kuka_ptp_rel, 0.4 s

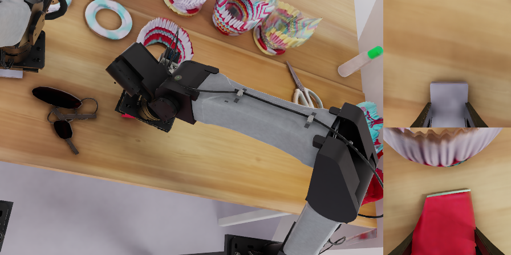R joints 58 120 83 -46 20 67, 266 13 15, 35 -8 -93, -17 -98 2, 63. L joints -11 91 46 -33 -6 -23, 291 272 16, 23 5 -97, 21 -98 0, 40. Camera -62 200 710, 38 -37 -85, 8 -90 42

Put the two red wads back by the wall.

R: PTP_REL {A1 -0.02, A2 -0.03, A3 0.98, A4 -0.97, A5 0.00, A6 -0.02}
R: GRIP(75.5)
L: GRIP(65.7)
